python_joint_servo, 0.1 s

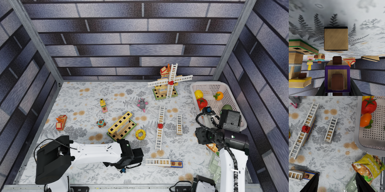R joints -18 51 58 -66 -16 -23, 216 -326 205, 56 10 -82, 17 -99 0, 58. L joints -69 103 64 -76 -44 56, 187 134 81, 54 52 -66, -70 72 0, 31. Camera -120 -59 874, 64 0 -77, 0 -100 0
right.servo_j([-0.313, 0.882, 1.020, -1.154, -0.276, -0.403])
right.gripper.move(0.058)
left.servo_j([-1.211, 1.792, 1.116, -1.319, -0.759, 0.981])
left.gripper.move(0.031)

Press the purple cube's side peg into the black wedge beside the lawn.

left.servo_j([-1.209, 1.789, 1.114, -1.297, -0.748, 0.978])
left.gripper.move(0.000)
